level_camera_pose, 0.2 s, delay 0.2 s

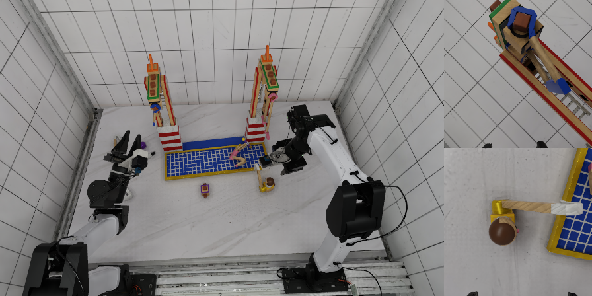R 200 786 450, -27 96 4, -37 -14 92, 61. L -265 630 458, 25 -36 90, 70 71 9, 28. Camera 933, 0 83 55, 100 0 0
R550697363473596504463486592061 L434658365525464590570571509028

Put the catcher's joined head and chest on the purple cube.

R551709361476597493461497592060 L434658365525464590570571509029
